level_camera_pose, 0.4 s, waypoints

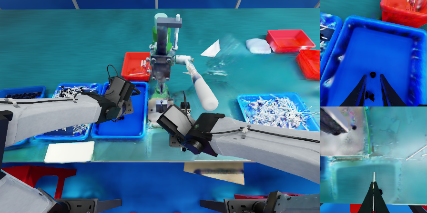R 77 535 190, -3 93 36, 100 3 -1, 3. L -167 543 328, -12 81 57, 97 -1 23, 31. Camera 580, 0 86 51, 100 0 0
R519634298497593536600503499003 L458636332488581557597499523031

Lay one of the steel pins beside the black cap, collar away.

R520641297501595532600499499000 L457640333483581556596500528030
